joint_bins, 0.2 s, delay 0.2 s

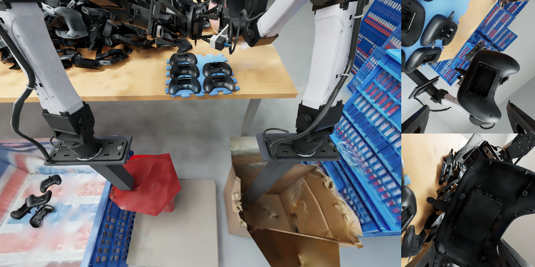R joints 17 118 62 51 -63 -102, 420 -27 168, 18 98 -3, -13 6 99, 72. L joints -13 105 73 -19 65 -80, 373 67 177, 6 -94 -33, 63 -22 75, 91. Camera -249 -3 418, 59 -2 -81, -2 -100 1

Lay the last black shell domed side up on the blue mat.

128 129 127 129 127 127 186 128 127 126 131 127 126 255
